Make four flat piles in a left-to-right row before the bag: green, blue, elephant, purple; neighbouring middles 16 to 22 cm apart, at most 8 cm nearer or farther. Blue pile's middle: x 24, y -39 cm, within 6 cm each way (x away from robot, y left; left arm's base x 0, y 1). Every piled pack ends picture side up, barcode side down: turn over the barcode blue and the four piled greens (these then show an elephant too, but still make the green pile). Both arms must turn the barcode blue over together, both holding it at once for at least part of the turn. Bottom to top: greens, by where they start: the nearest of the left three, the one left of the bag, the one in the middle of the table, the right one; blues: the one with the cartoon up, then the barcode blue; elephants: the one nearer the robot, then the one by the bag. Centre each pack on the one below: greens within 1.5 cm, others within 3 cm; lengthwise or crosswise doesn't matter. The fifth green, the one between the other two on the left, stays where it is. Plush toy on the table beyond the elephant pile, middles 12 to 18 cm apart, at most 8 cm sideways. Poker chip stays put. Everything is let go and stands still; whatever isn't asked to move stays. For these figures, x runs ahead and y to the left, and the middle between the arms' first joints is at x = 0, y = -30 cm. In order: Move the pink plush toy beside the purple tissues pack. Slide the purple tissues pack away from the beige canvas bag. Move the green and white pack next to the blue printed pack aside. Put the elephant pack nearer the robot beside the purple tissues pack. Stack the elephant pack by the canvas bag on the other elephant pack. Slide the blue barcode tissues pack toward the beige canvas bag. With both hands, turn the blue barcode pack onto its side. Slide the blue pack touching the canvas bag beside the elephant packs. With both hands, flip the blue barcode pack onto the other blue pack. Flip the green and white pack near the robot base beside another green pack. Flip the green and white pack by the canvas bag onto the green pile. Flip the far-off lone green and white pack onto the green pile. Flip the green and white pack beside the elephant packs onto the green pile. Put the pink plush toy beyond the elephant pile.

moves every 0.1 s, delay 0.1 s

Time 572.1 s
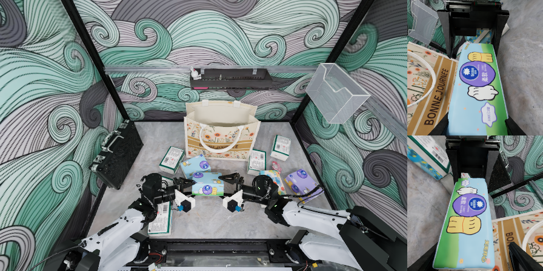C550 R516670317409523533499416555082 L495672315590525535500581441050

R501499501503501499500 L500494504507498500490
L500494504507498499490
R504499500 L500493503507498499490
R507498498 L500493503507499499490
R518496494 L499493503507498499490
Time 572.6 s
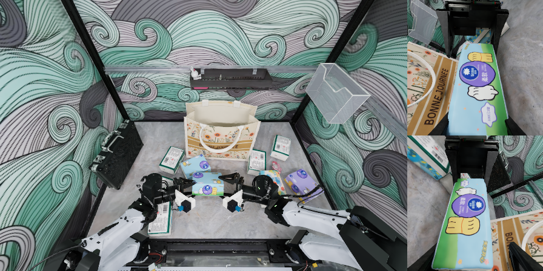C550 R516669317409523534499416554082 L495673315590525535500581442050

R529493491 L499492504507498499490
R530494491499501499500 L484486503511493500490
R525496493496502499500 L470480503514487501490
R508503501486507498485 L443471505520476504490
R495512507476511497485 L424467508524468507490
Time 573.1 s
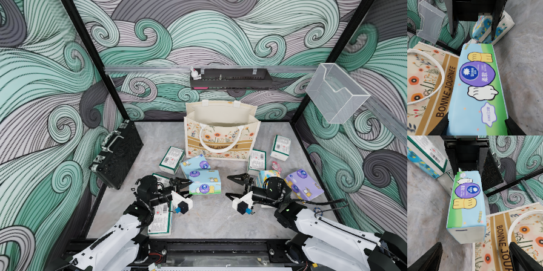C550 R524664315409520537503416554076 L487666316586519547507588452050

R484515519465521498491 L412469511524460512490
R477508529461529500500 L411475512522457515490
R474506538457539501500 L425481514517460516490
R474508544455547502500 L436475516518462517490
R474511547456555503500 L456473516516471515490
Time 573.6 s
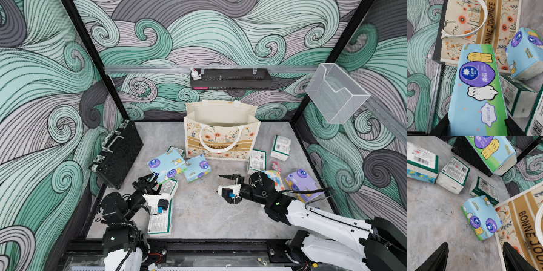C550 R512669322421542545521449583067 L453655321545510589509598485050

R476513548459560504500 L466473515515475513490
R479514547466563505500 L476473511513482510490
R482513547472564506500 L484473507512488508490
R486512543481561507500 L488474505511492506490
R489510540488558508500 L491475503511494505490
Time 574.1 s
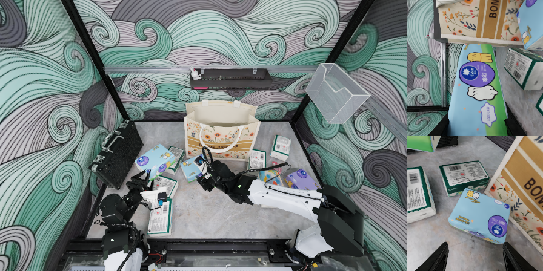C550 R495673339456563564575487564067 L446655324528510596503599489050

R495508534495551507500 L493475502511495505490
R498505529500544506500 L494474502511496504490
R503507522503535504500 L495475501511496504490
R505509517505527502500 L495475501511497504490
R509511511504518500500 L495475501510497504490
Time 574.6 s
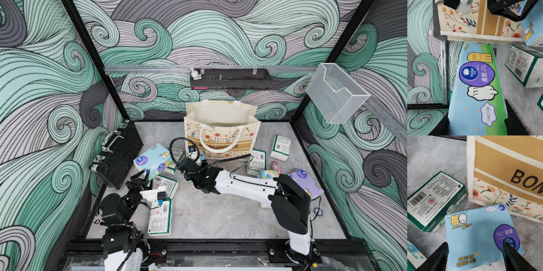C550 R488678349484563576597498522067 L445655325527509596503599489050

R509511507504512499500 L496475501510497504490
R508504505504508498500 L497476501510497504490
R506500504504505498500 L496475501510497504490
R505499503503504497500 L495476501510497504490
R504500503503503497500 L495476501510497504490
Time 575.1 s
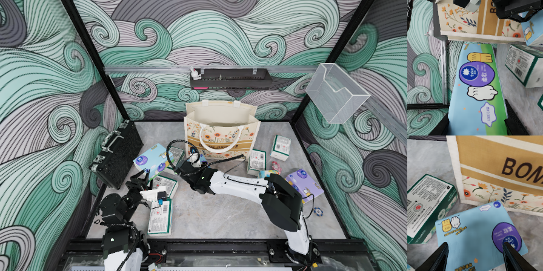C550 R489681350489562577599500514067 L445655325527509596503599489050

R505500503503503497500 L496476501510497504490
R504500503503502497500 L497475501510498504490
R504500503503502497500 L496476501510497504490
R504500503503502497500 L496476501510497504490
R505500503503502496500 L496476501510497504490
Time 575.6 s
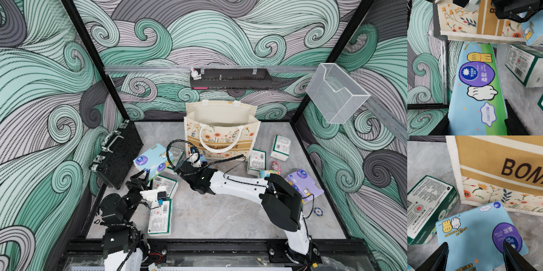C550 R489681350489562578599500514067 L445655325527509596503599489050

R505501502502502496500 L496476501510497504490
R505501502502502496500 L495475501510497504490
R504502501502501496500 L495476501510497504490
R504502501502501496500 L496476501510497504490
R504502501501501497500 L497476501510497504490
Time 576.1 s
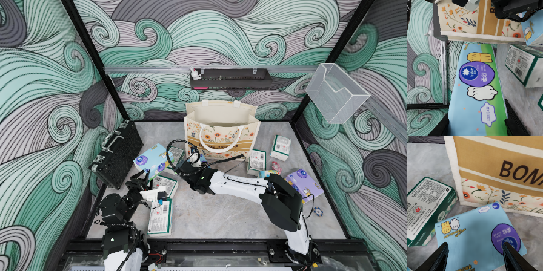C550 R489680350490561578599500513067 L445655325527509596503599490050

R504502501501501497500 L496476501510497504490
R503502501501501497500 L495476501510497504490
R503502501501501497500 L495475501510497504490
R504502501501501497500 L496476501510497504490
R503502501501501497500 L497476501510498504490
R503502501501501497500 L496476501510497504490
R503502501501501497500 L495475501510497504490
R504502501501501497500 L496476501510497503490
R504502501501501497500 L495476501510497503490
R503502501501501497500 L496476501510497503490
R503502501501501497500 L495476501510497503490
R503507501501501497500 L496475501510497503490
R502512501501501497500 L496476501510497503490
R502521501 L496476501510497504490
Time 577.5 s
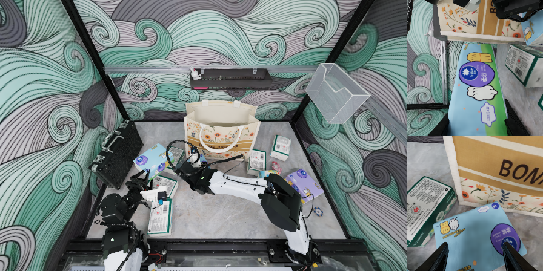C550 R490681350490561579599499513067 L445655325527509596502599490050

R502528501 L495476501510497503490
R503530500 L495476501510497503490
R502527501 L495476501510497503490
R506530496498499495500 L497476501510498504490
R510538491494498492500 L497476501510498503490
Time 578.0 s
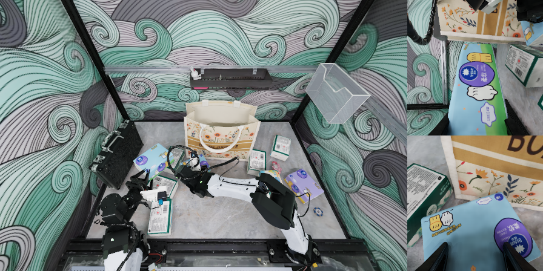C550 R490690350491561579599498512067 L445655325527509596502599490050

R513542488491497489500 L497476501510498503490
R515546485489497487500 L496476501510497503490
R520546483489497486500 L496476501510498503490
R525547481488497485500 L496476501510497503490
R533546477488497484500 L496476501510498503490
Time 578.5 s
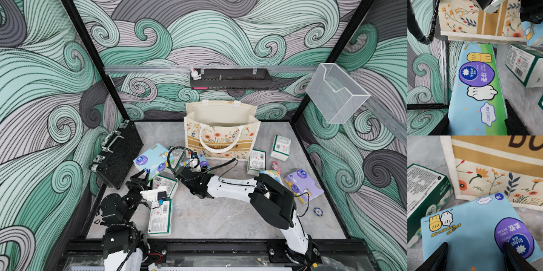C550 R490691350491559580599499512067 L445655325527509596502599490050

R542547471487497482500 L496476501510498503490
R551546464486497482500 L496476501510497503490
R558545460486497480500 L497476501510497503490
R563544456485498480500 L497477501510497503490
R565543453486498480500 L495477501510497503490
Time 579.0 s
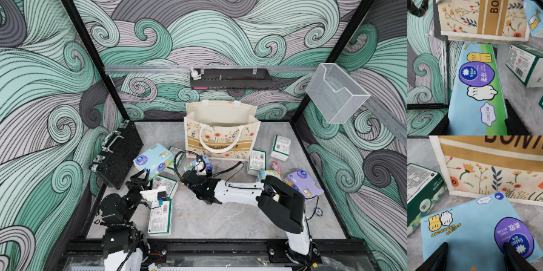C550 R498690345490557581599501512067 L445654325527509596502599490050

R568542451486498481500 L495477501510497503490
R571540449486497481500 L495477501510497503490
R572539449486497482500 L497477500509498503490
R572537449486498482500 L497477500509498503490
R570536450487498482500 L497477501509498503490
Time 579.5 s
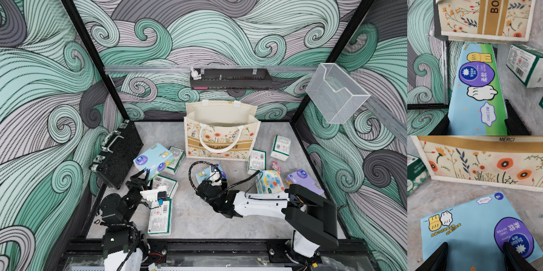C550 R515690332490558581599500512067 L445654325527509596502599490050

R568535451487498482500 L496477501509498503490
R566534454488498483500 L497477500509498503490
R564533457488498483500 L497477500510498503490
R560532461488499482500 L496477500510497503490
R556531464488499482500 L497477500510497503490
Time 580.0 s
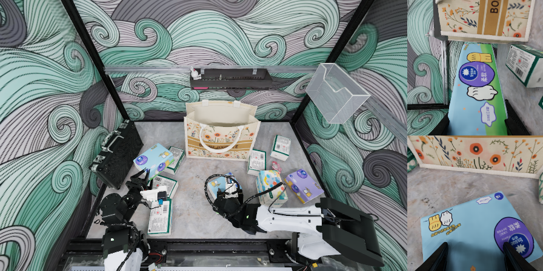C550 R530690321489558581599501513067 L445654325527509596502599490050

R550531469488499482500 L497477500510498503490
R546530473489499483500 L495477501510497503490
R540529478489499483500 L495476500510497503490
R535529481489498483500 L497476500510498503490
R532529483489498482500 L497477500510498503490
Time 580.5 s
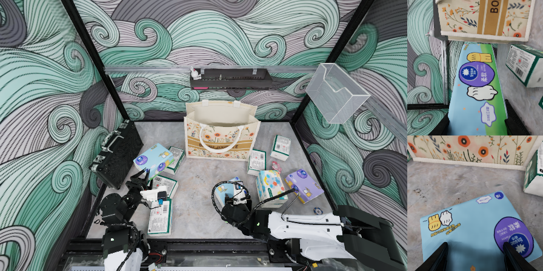C550 R536690316489559580599501512067 L445654325527509596502599490050

R530529484489498483500 L497476500510498503490
R523518489493499487500 L497476500510498503490
R515507494496499492500 L497476500510498503490
R511490496497500494500 L497477500510498503490
R508472498499500496500 L497477500510498503490
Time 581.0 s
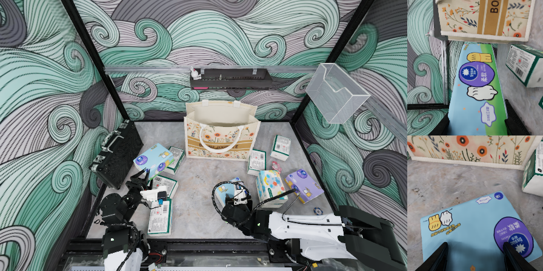C550 R536690316490559580599500512067 L445654325527509596502600490049

R509457499498499498500 L497478500509498503490
R509447502497498501500 L497479500508498503490
R522438506498491505527 L497480500508498503490
R536435509498484507527 L497480500508498503490
R546429511510475506516 L497481500508498503490
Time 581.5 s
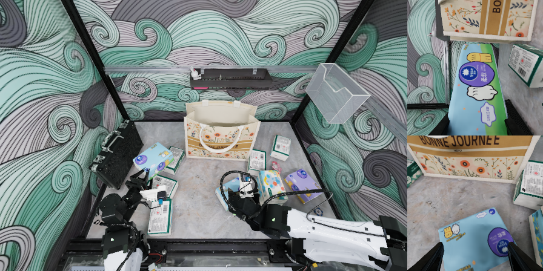C550 R542669319483558579598510514093 L445653325527508596502600492049

R544426510523467503500 L497481500508498503490
R529443504530466494500 L497481500508498503490
R513455501532468489500 L497481500508498503490
R492475497523472488500 L497481500508498503490
R485484494515479492500 L497483500507498503490
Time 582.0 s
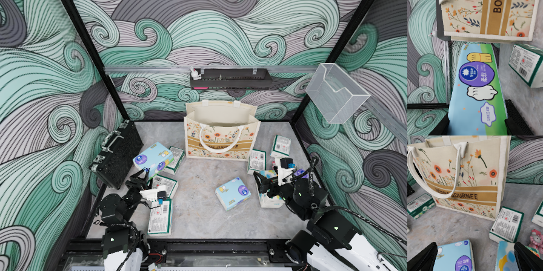C550 R561646325463533587593506537094 L445652325526506596501600494049

R485488493510485495500 L497487500505498502490
R489490494507490498500 L498493500503498501490
R493491496506493499500 L498497500
R495492497505495500500 L498499500
R496492497505496500500 L498499500
